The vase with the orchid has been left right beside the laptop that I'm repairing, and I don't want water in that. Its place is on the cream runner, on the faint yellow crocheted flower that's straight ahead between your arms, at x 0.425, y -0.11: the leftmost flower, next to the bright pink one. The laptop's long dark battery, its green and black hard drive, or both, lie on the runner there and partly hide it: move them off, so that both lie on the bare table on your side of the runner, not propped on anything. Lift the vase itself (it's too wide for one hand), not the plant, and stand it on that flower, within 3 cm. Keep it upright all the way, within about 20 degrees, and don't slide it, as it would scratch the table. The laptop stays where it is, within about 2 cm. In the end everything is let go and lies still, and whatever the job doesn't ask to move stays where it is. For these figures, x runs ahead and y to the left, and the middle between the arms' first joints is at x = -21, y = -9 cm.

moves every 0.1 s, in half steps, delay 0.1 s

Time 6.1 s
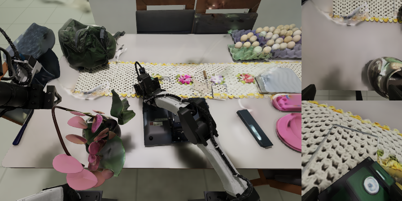C556 R499675401491552585596481522094 L416601323502587550600500495094

R580502488490498496500
R574502489490496496500
R569502487490496496500
R553502486490496496500
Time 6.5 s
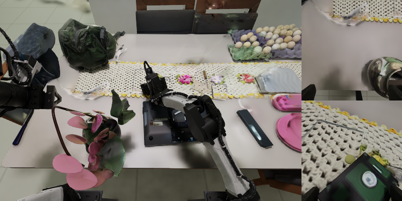C556 R508675401491552585596482522094 L416601323502587550600500495094

R543500486490498496500
R537500486492498496500
R532496489490508500500
R528492493488520507500
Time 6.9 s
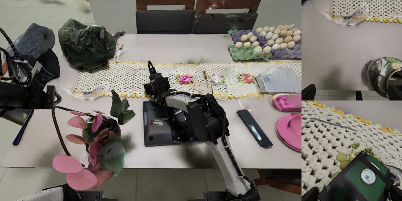C556 R511675401491552585596482522094 L416601323502587550600500495094

R528488499487534513500
R530486505487546517500
R530492507489552521500
R532518499485556521500
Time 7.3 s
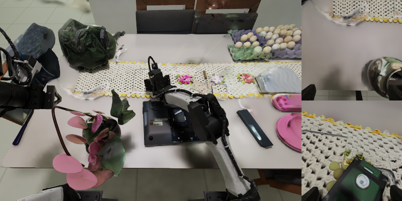C556 R513668404499551586599488509094 L416601323502587550600500495094

R527544487481550519500
R525552481479546515500
R523546477480532509500
R521536477484522505500
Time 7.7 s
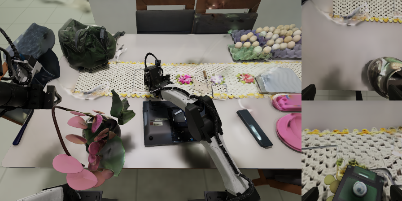C556 R514669407511553584599499487094 L416601323502587550600500495094

R519530477486514501500
R515524481488508499500
R511522483490506498500
R509522484490506498500
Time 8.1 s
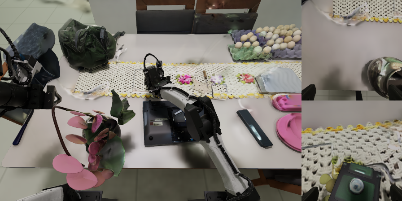C556 R515670406515555582598501482094 L416601323502587550600500495094

R509518486492504498500
R506514490494502498500
R504510494
R502508496
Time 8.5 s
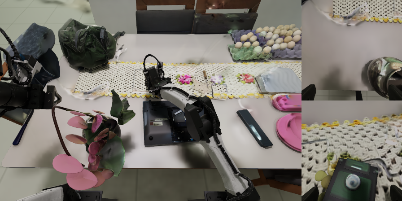C556 R517672404517558580598500480094 L416601323502587550600500495094

R500506496
R500504498
R500504498
R502504498
R502504498
R502504498
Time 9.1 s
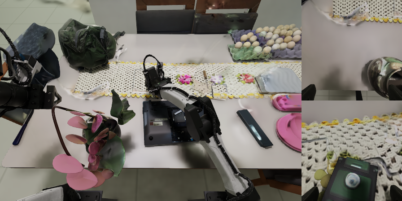C556 R517672404517558580598499480094 L416601323502587550600500495094

hold
R500496502
R498494502
R498494502
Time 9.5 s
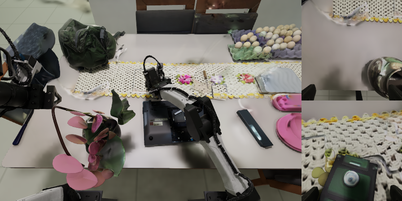C556 R517673403517559579598499480094 L416601323502587550600500495094

R498494502
R498494502
R498494504
R498494502
R498494502
R492492498504510500500
R488490495506522500500
R484492493506526500500
R485506487504528498500
R503526482498522496500
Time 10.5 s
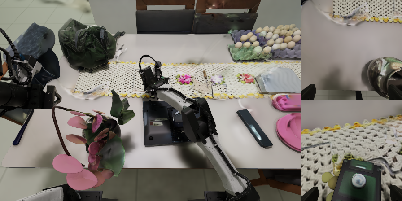C556 R513670404522554581596501473094 L416601323502587550600500495094

R517538485494518494500
R524544489492512494500
R520540495494508496500
R516536495496506498500
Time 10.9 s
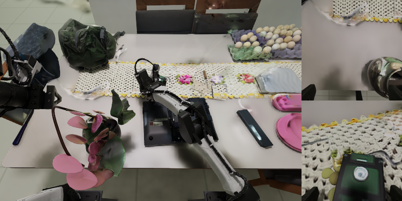C556 R512673402527554580595500468094 L416601323502587550600500495094

R516534497496506498500
R514534497496506498500
R514530497
R512524499498504500460
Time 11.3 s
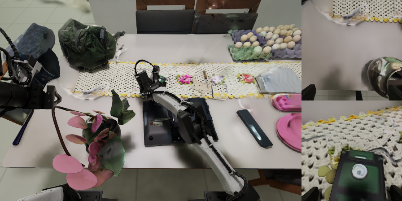C556 R512675402528555579594499467094 L416601323502587550600500495094

R512518499498504500460
R512518499498504500460
R512520497496504498460
R512518497496504498460
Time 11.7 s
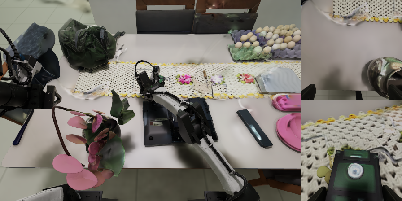C556 R513676402528554579594500466074 L416601323502587550600500495094

R510518498496502498460
R508494498
R504470500
R506440492
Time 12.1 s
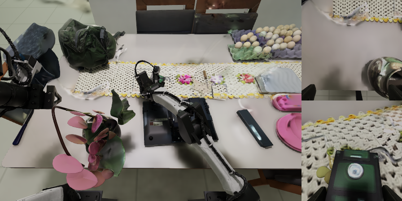C556 R513676402529554579594500466074 L416601323502587550600500495094

R507412486
R507390484
R509366484
R505358488506500504490
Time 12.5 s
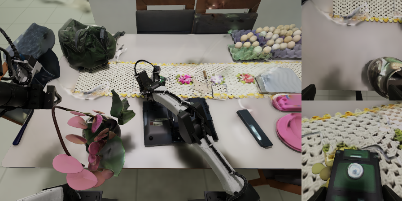C556 R514675400531557576594495466074 L416601323502587550600500495094

R504356492510500508490
R500366500514500509490
R498380502514500509490
R496396504514500509490
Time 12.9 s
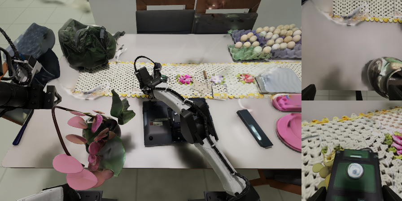C556 R515668398532559575594493465074 L416601323502587550600500495094

R498406504512500507490
R498406504512500507490
R498406506512500507490
R496406506514500509490
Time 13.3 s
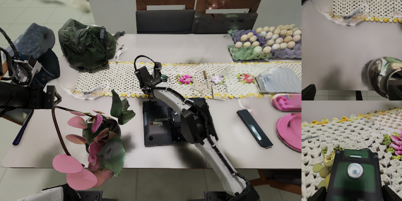C556 R516668398532559574593493465074 L416601323502587550600500495094

R494412508514500509490
R494430508512500507490
R496464506508500504490
R498496504
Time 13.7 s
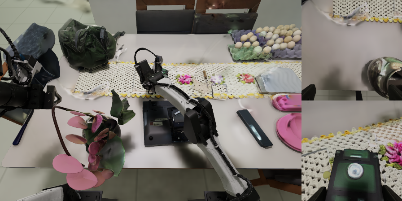C556 R515656398530556578594499465074 L416601323502587550600500495094

R500512502
R500514502
R500512502
R500512502
R500512502
R500512500
R500512502
R500512502
R502512500
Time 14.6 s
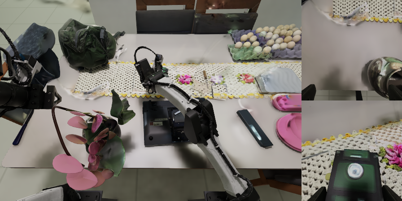C556 R515654399530555578594500465074 L416601323502587550600500495094

R500514500
R500514500
R500512498
R502512498
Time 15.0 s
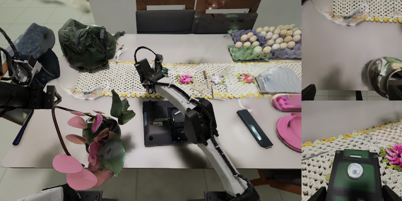C556 R515654399530555578594500465074 L416601323502587550600500495094

R502512498
R500508500
hold
hold
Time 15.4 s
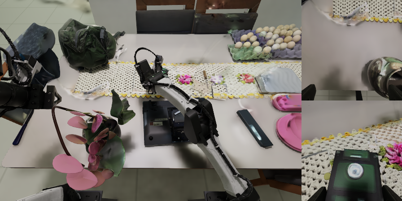C556 R515656399530555578594499465074 L416601323502587550600500495094

hold
R504486496
R506472490
R521454477496498500490
R536434464
R558408449494498502490
R572378449498498510490
R586378448501498514490
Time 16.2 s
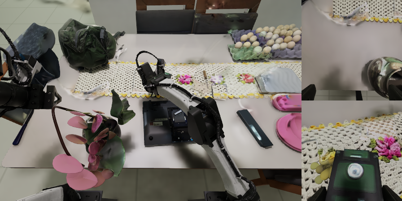C556 R521657391533560573593490466074 L416601323502587550600500495094

R596400448501498514490
R594432444497494512490
R587456440494492510490
R583464438494488510490
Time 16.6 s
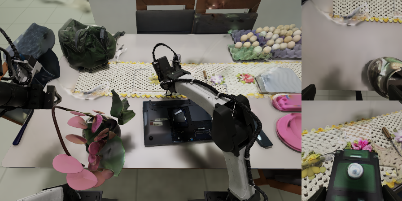C556 R538646382534563570593491464074 L416601323502587550600500495094

R581462436497486512490
R579458436501484512490
R577456436505484514490
R573462437509480512490
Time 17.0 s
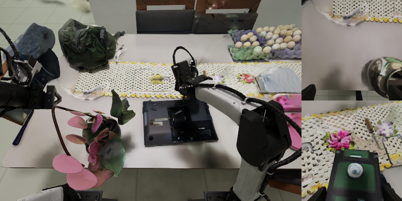C556 R554646371532568566594489467074 L416601323502587550600500495094

R571468435509478512490
R567474435511476512490
R565474437515474513490
R561478435517470513490
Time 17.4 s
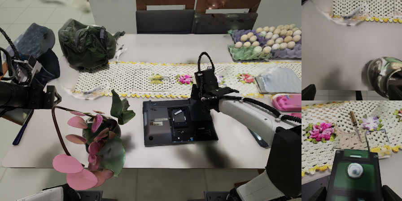C556 R570646358527569566595490472074 L416601323502587550600500495094

R557480435521468511490
R553480435523464511490
R547482438525462511490
R545484440527460511490
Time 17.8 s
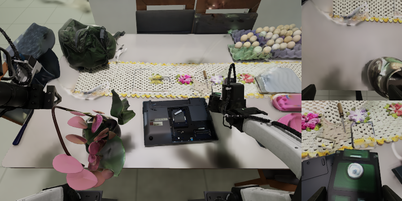C556 R585649345521569570597493478074 L416601323502587550600500495094

R541488440529458511490
R535496440528454509490
R529500443530450509490
R514510455530450507490
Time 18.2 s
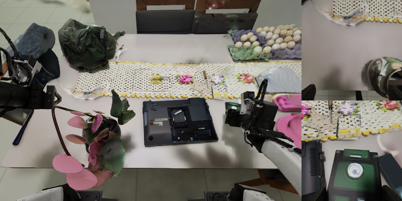C556 R600653332513566574599497485074 L416601323502587550600500495094

R499518468532452505490
R479528487530456503490
R472538499526464503490
R470542509522470501490
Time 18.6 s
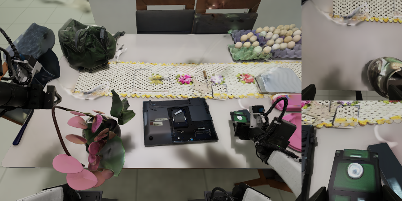C556 R606662324503562578600501496074 L416601323502587550600500495094

R473540513522478499490
R479528517524482499490
R483520517524484499490
R485506519524486499490
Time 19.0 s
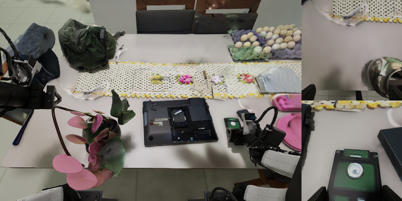C556 R605675323498563578600502501074 L416601323502587550600500495094

R485500515522486499490
R480500505518488501490
R476502499512488505490
R476500493508490506490
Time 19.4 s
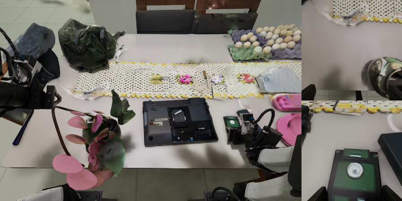C556 R606677326499557582600498503074 L416601323502587550600500495094

R476498491506490508490
R473500489504490508515
R473500489504490508515
R473500489504490508514
